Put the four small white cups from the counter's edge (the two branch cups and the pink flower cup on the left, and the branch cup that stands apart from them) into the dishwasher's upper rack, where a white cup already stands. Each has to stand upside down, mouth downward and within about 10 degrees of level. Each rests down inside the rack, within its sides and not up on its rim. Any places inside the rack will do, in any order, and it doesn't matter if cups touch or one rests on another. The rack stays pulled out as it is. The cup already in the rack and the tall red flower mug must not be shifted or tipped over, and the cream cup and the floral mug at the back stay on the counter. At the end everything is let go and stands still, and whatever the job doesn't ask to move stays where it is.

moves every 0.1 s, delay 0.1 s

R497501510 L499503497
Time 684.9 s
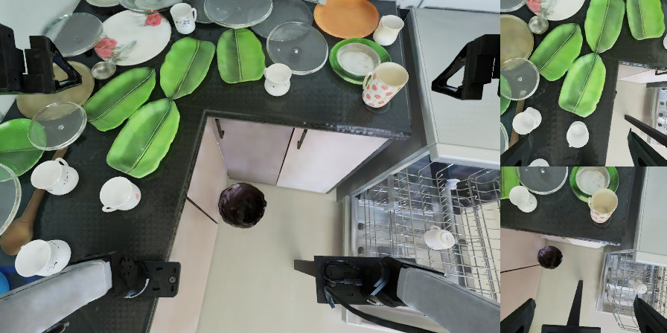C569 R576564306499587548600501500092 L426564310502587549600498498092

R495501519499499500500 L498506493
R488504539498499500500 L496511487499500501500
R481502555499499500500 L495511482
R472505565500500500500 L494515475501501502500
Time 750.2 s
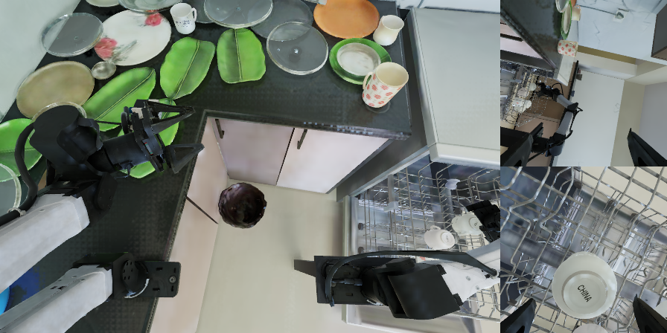C569 R698704276532594508533497406091 L475593306591509539501402521092

R462477460493461513500
R458488460495458515500
R461489467499456514500
R466485474503455511500
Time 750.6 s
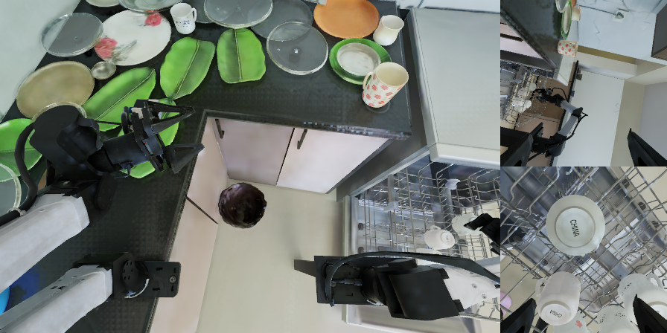C569 R686699263512599508564499423091 L475593306591509539501402521092

R470482478508455509500
R470482479510455508500
R469484480514456507500
R467485481517457507500
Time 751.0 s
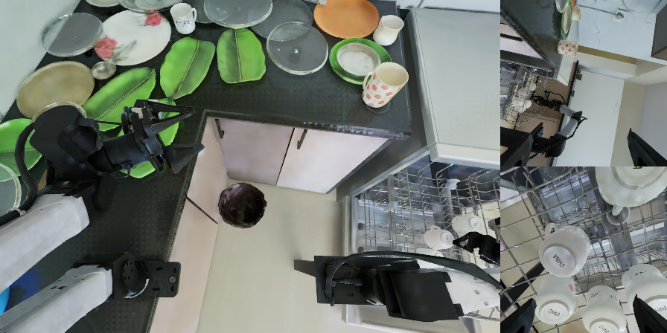C569 R674699253492599514589513456091 L475593306591509539501402521092

R468486484519460506500
R470488487520463504500
R477490493519470502500
R481492497516477501500
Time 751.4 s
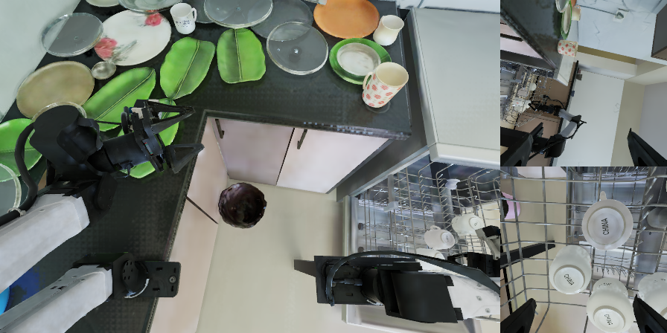C569 R664697246476595522597525495091 L475593306591509539501402521092

R487494501512485501500
R491496502508492501500
R493497503506496501500
R494498502504499502500
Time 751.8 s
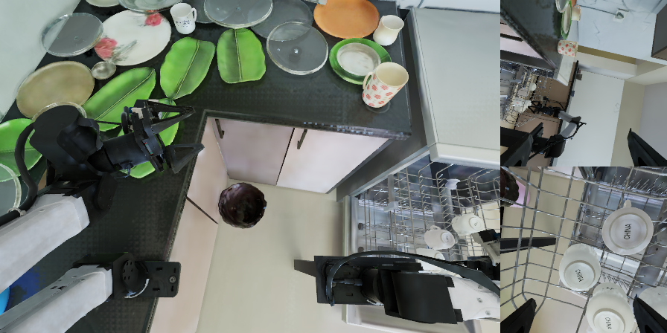C569 R662696245473593527596525513091 L475593306591509539501402521092

R494498501504500502500
R494498501503501502500
R495498501502501502500
R495499501
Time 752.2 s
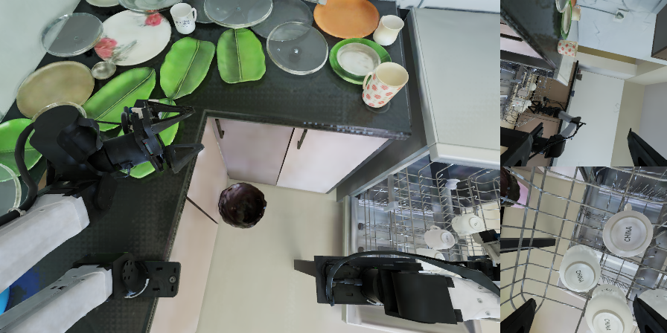C569 R662695246473592528596524514091 L475593306591509539501402521092

R495499501
R497500500
R496500500
R497500500
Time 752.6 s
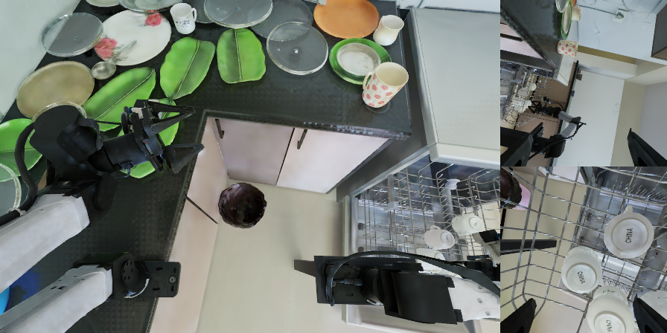C569 R661695246472591529596525514091 L475593306591509539501402521092

R497500500
hold
hold
hold
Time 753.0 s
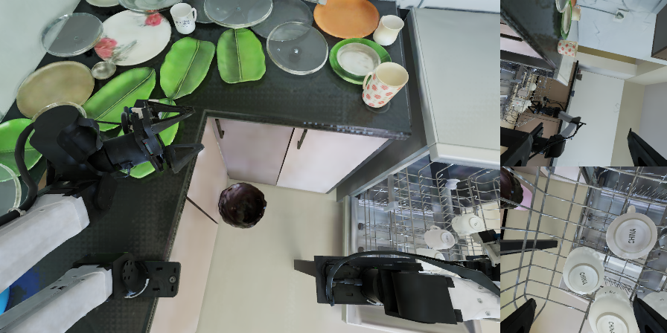C569 R661695246471591529596526514091 L475593306591509539501402521092

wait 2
R499506500501500500500
R498512501501499500500
R494523501502498500500
R491535502502497500500
R490539502502497500500
R492537502502497500500
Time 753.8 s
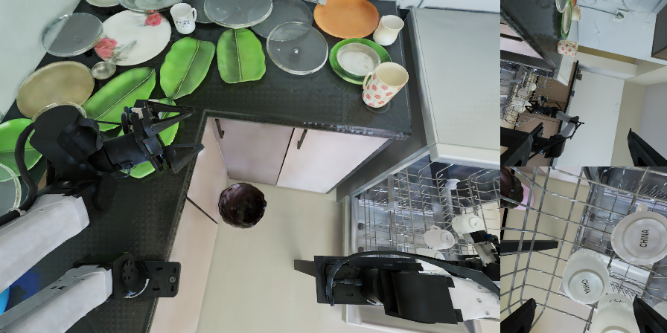C569 R657702246469590530595527515091 L475593306591509539501402521092

R499530502502497498500
R503526503502498497500
R504521503501498496500
R504518502501499497500
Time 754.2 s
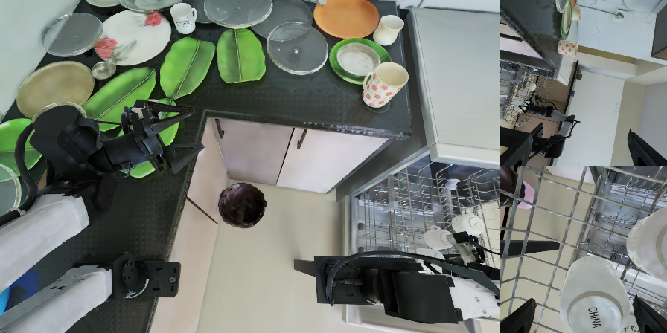C569 R654711247468590530594528517091 L475593306591509539501402521092

R504512502
R505509502
R506506502501499497500
R507505502501499497500
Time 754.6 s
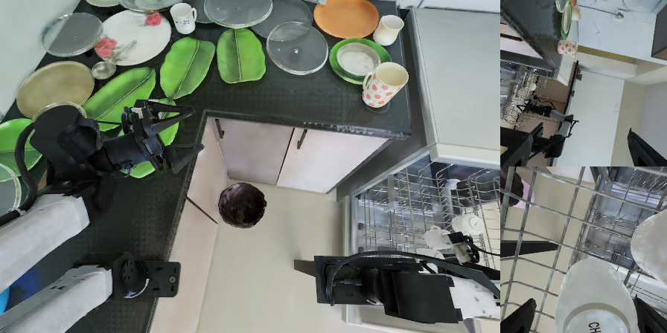C569 R653713247467590531594528517091 L475593306591509539501402521092

R507505502501499497495
R506505502501499497495
R505505502500499498491
R502503501500499499491
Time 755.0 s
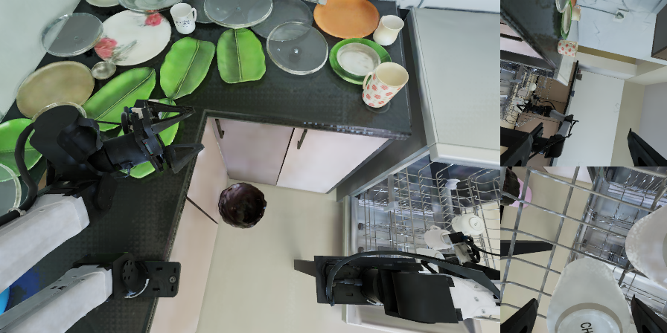C569 R654714247469590531595526518085 L475593306591509539501402521092

R501502500500499500491
R501501500500500500491
R501494500500500500491
R499488500500500500491
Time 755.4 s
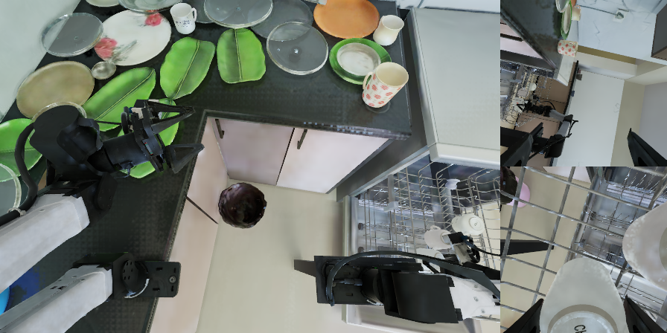C569 R655715247470590531595525518071 L475593306591509539501402521092

R499478500500500500491
R499468500500500501491
R504454500500500499495
R511442500500500497495
